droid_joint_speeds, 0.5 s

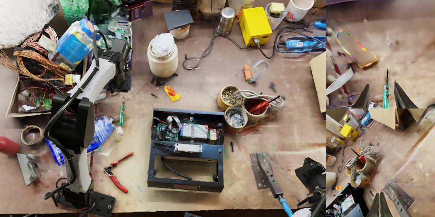R joints -51 70 63 -47 -37 0, 270 -402 234, 77 1 -64, -39 -79 -48, 0. L joints 0 120 94 -61 -3 -12, 413 240 60, 7 5 -100, 22 -97 -4, 34. Camera 19 -42 1019, 35 10 -93, 27 -96 0

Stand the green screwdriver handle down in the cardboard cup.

[0.00, 0.00, 0.00, 0.00, 0.00, 0.00, 1.00, 0.00, 0.01, -0.08, 0.05, 0.03, 0.00, 0.64]
